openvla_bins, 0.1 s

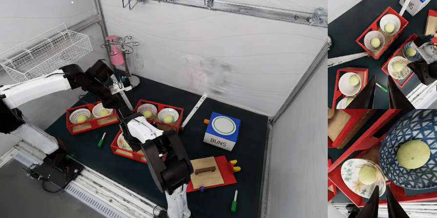R -133 171 846, -9 50 86, 65 69 -33, 18. L -204 -19 828, 46 44 77, 41 66 -63, 26. Camera 817, 0 -68 -73

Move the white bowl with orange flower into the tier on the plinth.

128 129 130 128 128 128 47 128 128 128 128 128 128 70
